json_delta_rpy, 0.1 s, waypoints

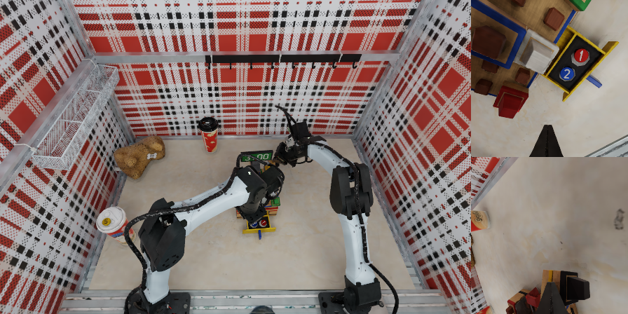R 550 -117 74, 35 52 -78, -22 -76 -61, 0. L 257 19 143, 19 3 -98, -80 -58 -17, 0. Camera -122 57 899, 64 0 -77, -1 -100 -1

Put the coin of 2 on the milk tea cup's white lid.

{"right": {"position": {"x": -0.2, "y": 0.1, "z": -0.1}}, "left": {"position": {"x": -4.7, "y": -14.0, "z": -11.4}, "rotation": {"roll": -4.8, "pitch": -11.0, "yaw": 21.1}}}
